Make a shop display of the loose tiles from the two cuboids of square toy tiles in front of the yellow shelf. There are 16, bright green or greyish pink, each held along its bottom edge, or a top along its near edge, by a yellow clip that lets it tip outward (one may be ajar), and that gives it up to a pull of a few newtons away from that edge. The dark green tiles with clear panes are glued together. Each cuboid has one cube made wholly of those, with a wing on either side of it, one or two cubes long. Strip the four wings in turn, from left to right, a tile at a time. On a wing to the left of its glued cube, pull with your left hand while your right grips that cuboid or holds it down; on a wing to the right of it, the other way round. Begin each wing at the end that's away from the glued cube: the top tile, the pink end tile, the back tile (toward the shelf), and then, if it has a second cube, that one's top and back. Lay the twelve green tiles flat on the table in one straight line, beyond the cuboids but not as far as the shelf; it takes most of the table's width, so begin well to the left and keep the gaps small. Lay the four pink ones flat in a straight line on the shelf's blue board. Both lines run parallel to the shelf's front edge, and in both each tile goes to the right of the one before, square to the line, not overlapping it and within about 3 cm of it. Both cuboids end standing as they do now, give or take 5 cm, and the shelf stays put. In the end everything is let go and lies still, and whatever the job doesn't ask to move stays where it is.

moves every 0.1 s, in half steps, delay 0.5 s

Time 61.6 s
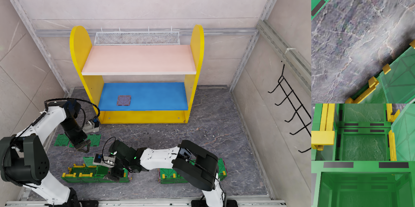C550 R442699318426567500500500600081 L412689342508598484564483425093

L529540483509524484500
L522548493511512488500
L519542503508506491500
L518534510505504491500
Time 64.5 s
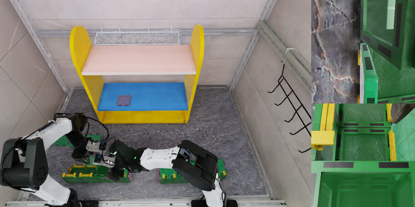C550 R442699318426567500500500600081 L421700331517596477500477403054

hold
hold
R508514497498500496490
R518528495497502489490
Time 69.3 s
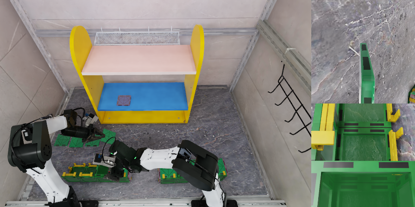C550 R442699319426567501501500600081 L432701362578561515562421500006

L503510503504500493496
L503508503504500493496
L503508503503500494496
L501506501
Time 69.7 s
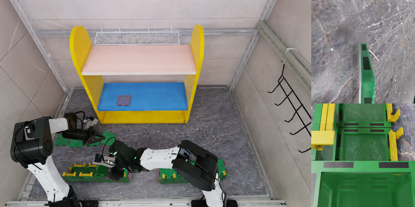C550 R442699319426567501501500600081 L431706362578561516561421502006

hold
hold
hold
hold
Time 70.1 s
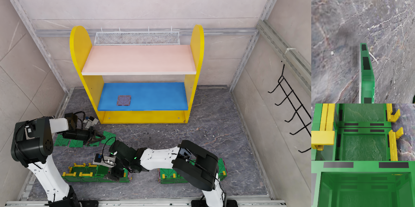C550 R442699319426567501501500600081 L431707363579559516560420502006

R500500500500498500514 L500500497500500500540
R500500500500498500513 L500500497500500500540
R500500500501498499510 L500500497500500500529
hold
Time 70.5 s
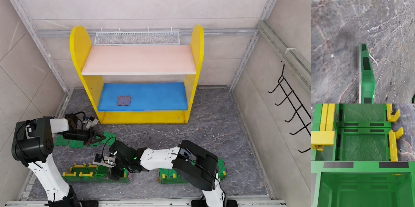C550 R442699319426567501501500600081 L431707363580558517558419501006

hold
hold
hold
R496498502
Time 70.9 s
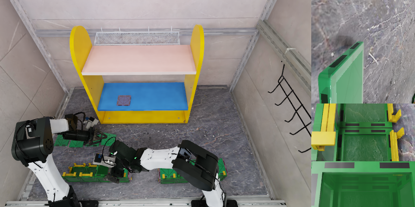C550 R442699319426567500501501600092 L431707363580557517558419501044

R497496503
R497496503500502503500
R506476503 L488490495499502501500
R511454502499500501500 L477480487494504500500
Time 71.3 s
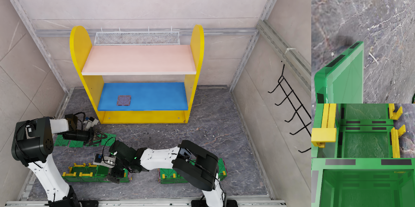C550 R443700318427568500501501600092 L431707363580557517558419501047

R518446498499500499500 L467474486492504500500
R521450495497500497500 L461470489493504502500
R533458490493496493500 L463452488506512508500
R549466485488490489500 L465434485519520512500
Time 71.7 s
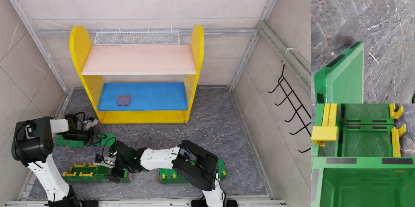C550 R443700318427568500500501600092 L431707363580557516558419501047

R575458495484492488500 L479428457539540519500
R594448507482494490500 L495424431555558526500
R583446521490502496500 L512432403567572528500
R567458528496508502500 L523442386571582529500
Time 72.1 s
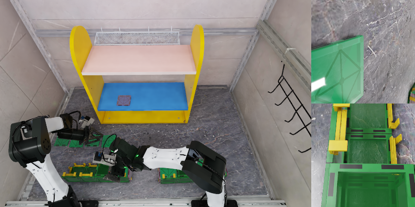C550 R445691317426567500500500600092 L426704362581557516558418501047

R540510504494504495500 L526456375569586528500
R527556482489500488500 L524462376572588528500
R517568478489498485500 L521468379573590523500
R512554484489498488500 L519474380573592520500
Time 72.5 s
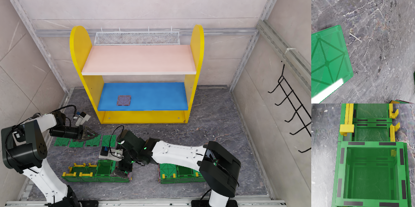C550 R455681319428569496499505600092 L423693358580559515561425474047

R505536491493498493500 L520480386569586519500
R504532493493500493500 L520484391563582517500
R504532493493500493500 L518492414555564514500
R504532493493500493500 L519500437544550511500
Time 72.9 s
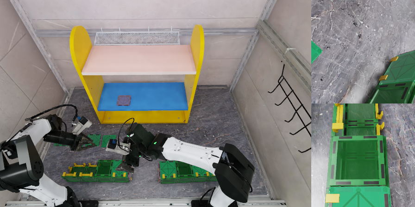C550 R460676322426567498502504600092 L426685344577563511552447433047

R503530494495498493500 L521518447520534505500
R501526496494500495500 L525532452500524500500
R500516497 L515526468492514500500
R500506497 L508516483493508502500
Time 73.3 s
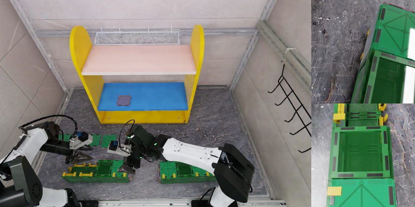C550 R462678321427569497502506600092 L429680328574566507519488403047

L501506493496506502500
L501504490494504503500
L501504490494504503500
L501502490494504503500
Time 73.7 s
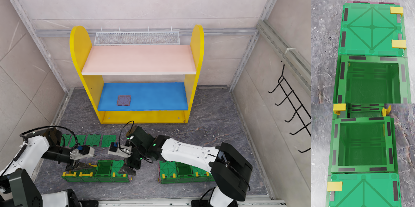C550 R462682320429571495502508600092 L433682320575566503503501400047

L501502490494502503500
L500502492494502503500
L500502492494502503500
L498500493
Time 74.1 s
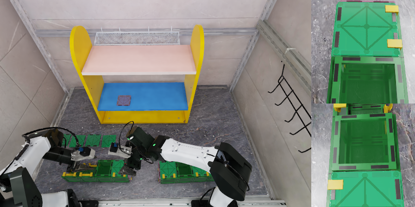C550 R462683320430571495502509600092 L433683320575566502501501400047

L498500496
hold
hold
hold
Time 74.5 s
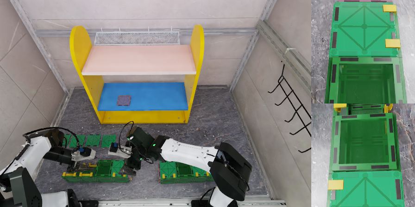C550 R462683320430571495502509600092 L434684319575567501500501400047

hold
hold
R478506507503500503500 L500498503501498499540
R458512513505500507500 L500498503501498499540
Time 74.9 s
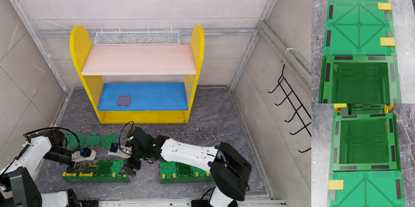C550 R462683320430571495502509600092 L433684318574567499499499400047

R453526514505498507500 L506506517507494501527
R455526514505500507500 L514516529511492502508
R469522513506500508500 L521526527513494501500
R479522508505500507500 L526532516511496499500
R492530506503502503500 L523536510508498497500
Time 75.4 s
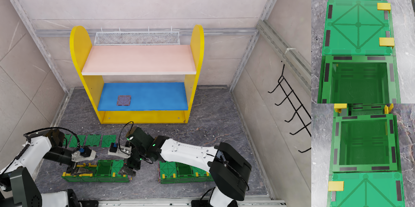C550 R461683320429571494501509600092 L433684318574567498499499400076

R503544500500502497500 L522538509507500495500
R506536500 L515542513510498495500
R504522501 L511546515510498495500
R502508504 L509544508504498493500
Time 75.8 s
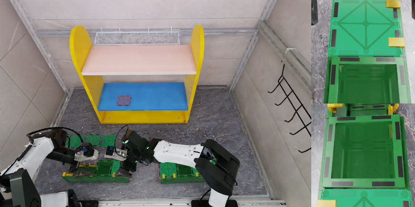C550 R457690320429571493500510600092 L435686320573569500500500400093

R502506504 L510540498500498492500
R503508503 L510526498501498493500
R503508503 L509512502504498493500
R503508503 L506502508507498493500
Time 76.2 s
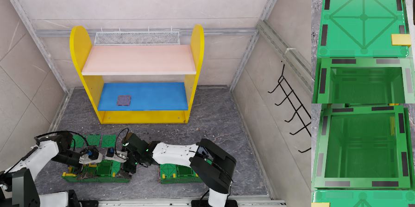C550 R456694320429570493500509600092 L437692319572570499499500400093

R502506504 L507500507507498493500
R502506504 L509500505507498493500
R503504503 L509500505507500493500
R503504503 L507498504505500494500
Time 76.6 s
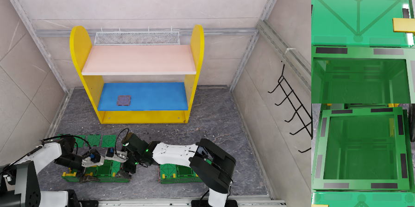C550 R456694320429570493500509600092 L438699318572569497500496400093

L504498504
hold
hold
hold
